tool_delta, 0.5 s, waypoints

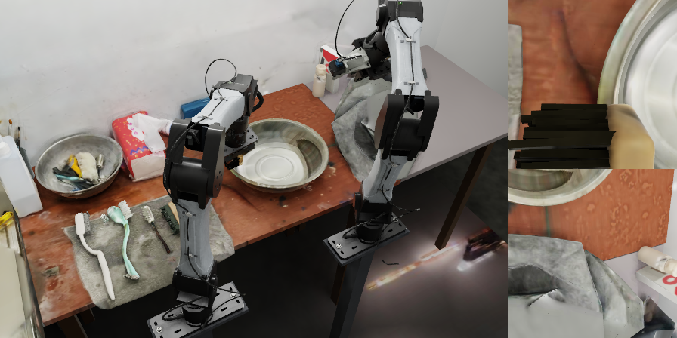R 255 698 1019, -27 87 41, -38 -48 79, 21. L -53 866 898, -9 97 24, 83 -7 56, 38. Camera 1007, 0 71 70, 100 0 0

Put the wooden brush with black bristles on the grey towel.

R500500500500500500501 L474400534504498513496
